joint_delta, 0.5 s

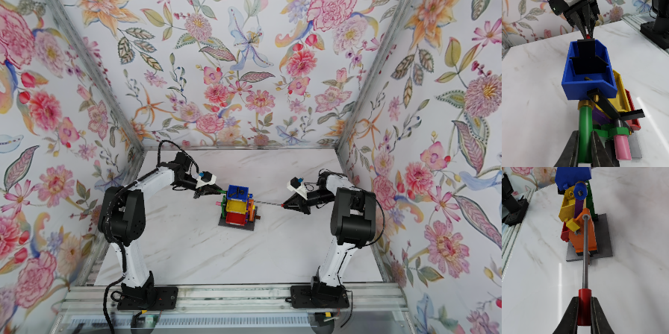R joints -11 110 71 -68 -60 -92, 316 -213 121, 2 88 -48, 95 -16 -27, 13. L joints -12 114 84 -45 64 84, 363 72 157, -8 -90 -43, -97 17 -16, 13. Camera -120 -61 901, 64 0 -77, -1 -100 0

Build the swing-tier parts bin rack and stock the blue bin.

R530474477561497568487 L500501498496512505487
